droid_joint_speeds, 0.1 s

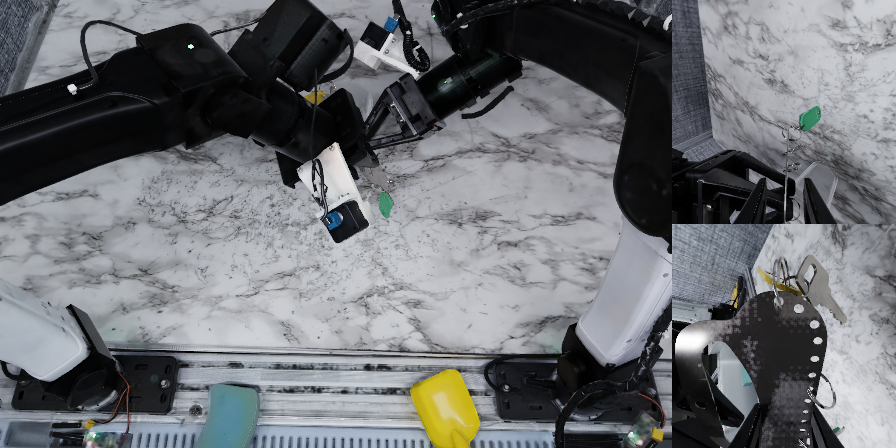R joints 22 107 82 -63 -60 -21, 269 -37 171, -29 81 -51, 55 -29 -78, 32. L joints -51 87 74 -42 14 109, 215 -27 196, 17 -58 -79, -21 77 -61, 27. Camera -136 -7 707, 47 1 -88, 2 -100 -1

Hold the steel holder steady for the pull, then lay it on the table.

[0.00, 0.00, 0.00, 0.00, 0.00, 0.00, 1.00, -0.01, -0.01, -0.01, 0.03, -0.01, -0.01, 1.00]
